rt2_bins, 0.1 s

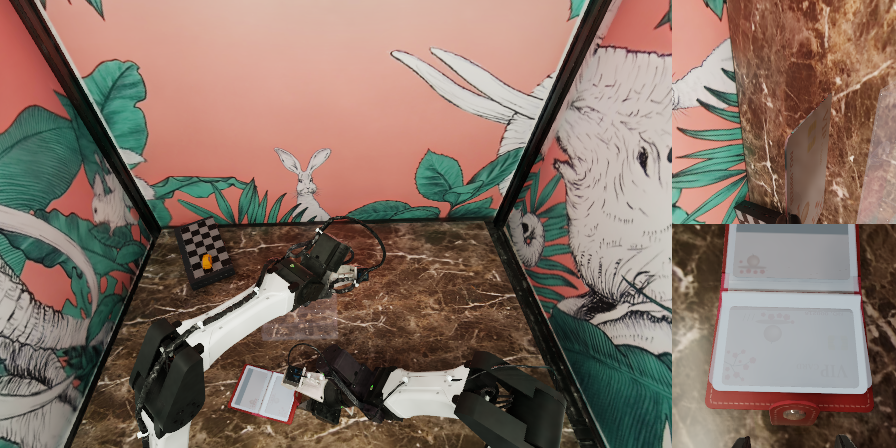R 180 56 43, 16 67 -72, 97 -23 0, 39. L 430 24 180, 71 -1 -71, -71 0 -71, 0. Camera -91 -18 893, 69 0 -73, -2 -100 -2

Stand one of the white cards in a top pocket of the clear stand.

0 128 128 128 128 128 128 146 127 128 128 127 138 128 255
